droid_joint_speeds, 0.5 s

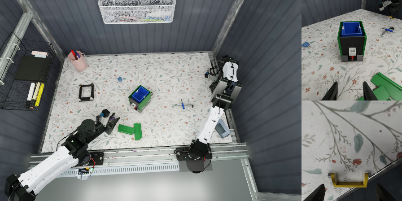R joints -26 136 116 -74 7 -65, 389 -524 28, -11 -8 -99, 62 -78 -1, 74. L joints -43 28 10 -3 0 0, 192 123 135, 68 -64 -35, -69 -72 -1, 36. Camera -146 -48 965, 46 -3 -89, -5 -100 0

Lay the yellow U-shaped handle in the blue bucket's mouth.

[0.00, 0.01, -0.03, 0.03, 0.00, 0.00, 0.20, 0.00, 0.00, 0.00, 0.00, 0.00, 0.00, 0.60]
